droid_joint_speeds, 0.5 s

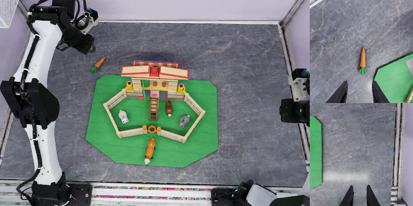R joints -28 75 71 -68 -9 -26, 258 -405 183, 35 1 -94, -1 -100 -1, 20. L joints -4 134 135 -73 8 25, 517 249 131, 28 -16 -95, -48 -87 1, 38. Camera -1 -28 863, 38 3 -93, 3 -100 -2

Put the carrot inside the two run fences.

[0.01, 0.00, 0.00, -0.01, 0.01, 0.00, 0.76, -0.01, 0.00, -0.44, 0.34, 0.00, 0.01, 0.58]
